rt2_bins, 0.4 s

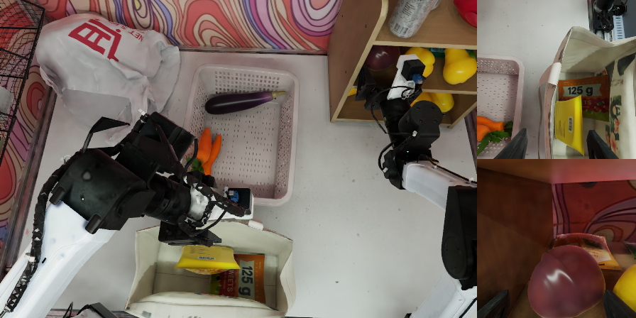R 561 -254 207, 98 18 5, 18 -98 -4, 81. L 184 83 289, -3 -57 -82, -100 4 0, 53. Camera 32 44 905, 39 1 -92, 4 -100 1

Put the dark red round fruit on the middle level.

0 128 128 128 128 128 129 21 128 128 128 128 128 128 100
